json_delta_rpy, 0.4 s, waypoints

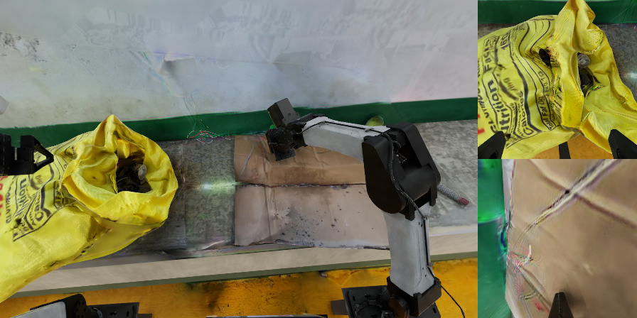R 476 -138 16, 40 17 -90, -87 -23 -43, 0. L 273 401 317, 48 -1 -88, 0 -100 1, 95. Camera 4 -2 692, 54 -2 -84, -6 -100 -2

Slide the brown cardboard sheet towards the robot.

{"right": {"position": {"x": -30.5, "y": 1.2, "z": -8.9}, "rotation": {"roll": 0.0, "pitch": -0.5, "yaw": 0.0}}}
